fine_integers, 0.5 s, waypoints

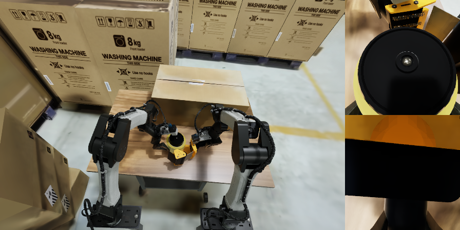R 340 -174 34, -9 28 -96, 94 33 1, 36. L 332 17 58, -16 -71 -69, -98 17 6, 91. Camera -82 6 806, 62 0 -78, 3 -100 2
33977,-17403,3435,-16725,-23594,-2648,3601,33168,1729,5836,15807,-18275,6184,9061

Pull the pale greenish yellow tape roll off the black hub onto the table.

34003,-17752,3101,-16808,-23639,-2347,0,33412,1139,8301,15317,-18142,6926,5135
